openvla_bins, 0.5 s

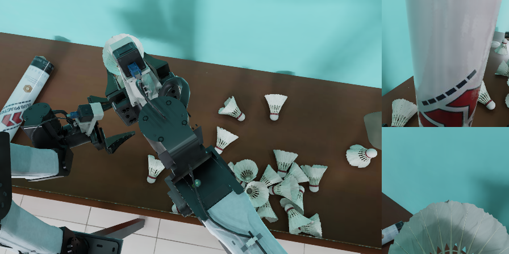R -107 -106 462, -50 -79 37, 86 -49 12, 58. L -168 -24 696, 92 -34 21, 38 88 -27, 92. Camera 887, 0 -26 -97

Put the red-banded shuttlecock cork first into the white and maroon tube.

128 128 128 128 128 128 148 128 128 128 127 128 128 255
